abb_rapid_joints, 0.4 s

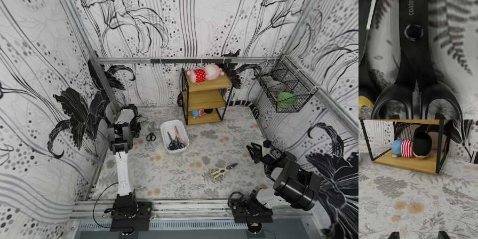R joints -42 82 15 40 -69 -25, 293 -362 133, 87 47 -16, 48 -88 -2, 36. L joints 7 143 120 -68 -7 -9, 467 384 19, -3 15 -99, 27 -95 -15, 29. Camera -128 62 893, 64 -1 -77, -1 -100 -1
T_ROB_R: MoveAbsJ [-42.1,82.3,15.1,39.6,-68.8,-24.8], vmax, fine, tool0;
T_ROB_R: g_MoveTo 35.5;
T_ROB_L: MoveAbsJ [6.5,143.2,119.9,-68.2,-7.3,-9.4], vmax, fine, tool0;
T_ROB_L: g_MoveTo 28.6;

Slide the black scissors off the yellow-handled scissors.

T_ROB_R: g_MoveTo 35.7;
T_ROB_L: MoveAbsJ [6.8,142.9,118.7,-67.2,-7.4,-8.7], vmax, fine, tool0;
T_ROB_L: g_MoveTo 29.3;
